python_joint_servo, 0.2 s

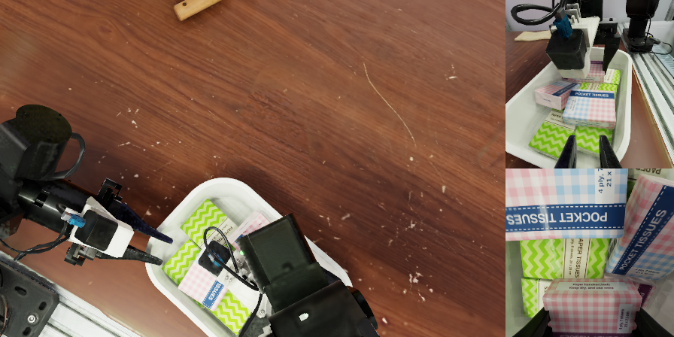R joints 55 97 60 -48 -3 -31, 165 -46 49, 0 9 -100, 100 -7 0, 61. L joints -12 65 6 10 66 50, 147 118 79, 8 -95 -31, -100 -6 -6, 20. Camera 161 -7 774, 18 10 -98, 49 -87 0
right.servo_j([0.966, 1.688, 1.052, -0.836, -0.047, -0.534])
right.gripper.move(0.061)
left.servo_j([-0.204, 1.127, 0.109, 0.181, 1.155, 0.868])
left.gripper.move(0.020)

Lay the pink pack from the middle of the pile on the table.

right.gripper.move(0.054)
left.servo_j([-0.203, 1.128, 0.092, 0.149, 1.100, 0.874])
